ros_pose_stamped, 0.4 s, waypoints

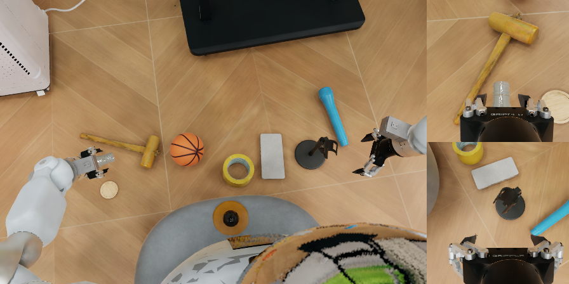R 330 -410 213, 12 23 -97, 88 -47 0, 102. L 469 392 48, 38 -21 -90, -92 -19 -35, 61. Camera 75 57 1244, 33 -4 -94, -12 -99 0
right_pose: {position: {x: 0.3301, y: -0.4104, z: 0.2130}, orientation: {x: -0.851, y: -0.509, z: -0.112, w: 0.067}}
right_gripper: {position: 0.1018}
left_pose: {position: {x: 0.4694, y: 0.3921, z: 0.0481}, orientation: {x: -0.740, y: 0.635, z: -0.218, w: 0.047}}
left_gripper: {position: 0.0611}

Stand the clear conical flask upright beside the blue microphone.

left_pose: {position: {x: 0.4805, y: 0.3901, z: 0.0229}, orientation: {x: -0.740, y: 0.633, z: -0.220, w: 0.050}}
left_gripper: {position: 0.0212}
